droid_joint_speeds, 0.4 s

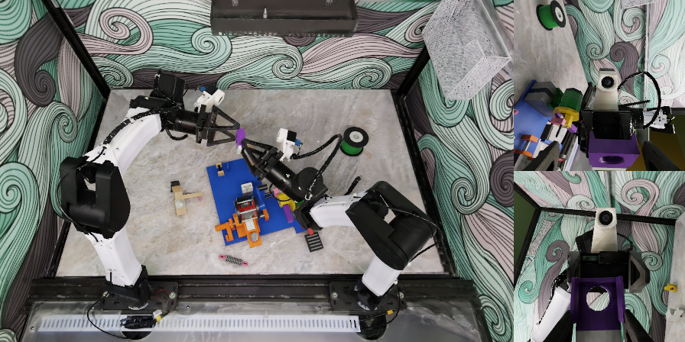R joints 41 103 37 81 -12 89, 325 24 255, 58 77 27, 22 17 -96, 43. L joints -11 110 91 -45 77 -17, 367 56 259, -11 -97 -20, -20 -18 96, 74. Camera -90 0 890, 48 -1 -88, 0 -100 1

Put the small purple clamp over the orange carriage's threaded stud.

[0.00, 0.00, 0.00, 0.00, 0.00, 0.00, 1.00, -0.06, -0.04, -0.10, 0.21, -0.02, -0.16, 0.22]
